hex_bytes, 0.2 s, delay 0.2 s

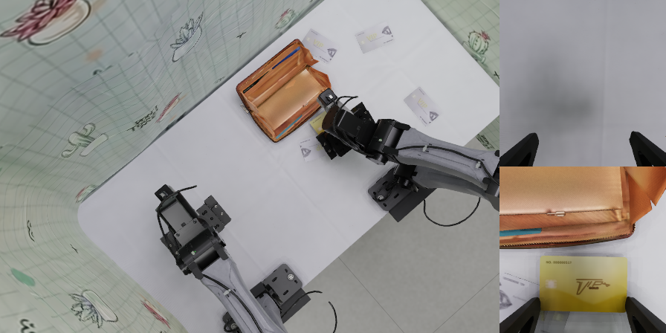R 202 1252 208, -24 92 32, 80 -1 61, 86. L -127 1162 -20, -17 97 19, 76 0 65, 91. Camera 1280, 0 100 9, 100 0 0

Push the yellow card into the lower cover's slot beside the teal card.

8367FD82C800800800244800800800800800800014
